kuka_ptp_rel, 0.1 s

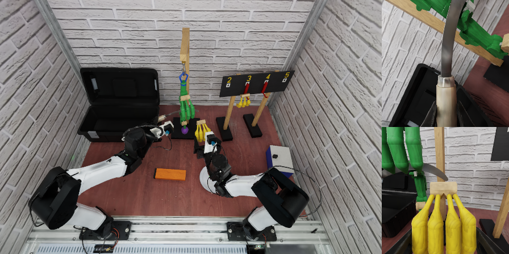R joints 42 85 24 67 27 -2, 345 -104 221, 97 24 8, 25 -97 -2, 74. L joints -32 83 43 36 -16 60, 407 105 255, 96 -28 -8, -21 -46 -86, 22. Camera -140 -39 904, 62 -1 -79, 0 -100 1

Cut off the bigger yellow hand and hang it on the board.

R: PTP_REL {A1 -2.92, A2 -1.45, A3 -1.00, A4 -0.11, A5 -2.62, A6 0.54}
R: GRIP(70.0)
L: PTP_REL {A1 0.03, A2 0.09, A3 0.02, A4 -0.06, A5 -0.02, A6 -0.04}
L: GRIP(0.0)
